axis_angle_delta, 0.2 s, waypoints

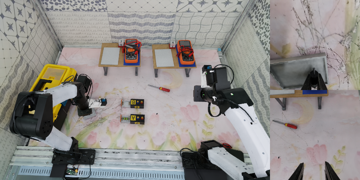R 258 -273 213, 58 0 -81, 0 -100 1, 36. L 228 281 24, -1 0 -100, -96 -29 1, 11. Camera -143 -3 863, 53 3 -85, 3 -100 -2

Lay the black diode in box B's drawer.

right position: 0.0 0.0 0.0; rotation: -0.07 -0.60 -0.79 0.1; gripper: 3.6
left position: 0.4 -0.6 3.4; rotation: -0.51 -0.82 -0.26 1.2; gripper: 0.0
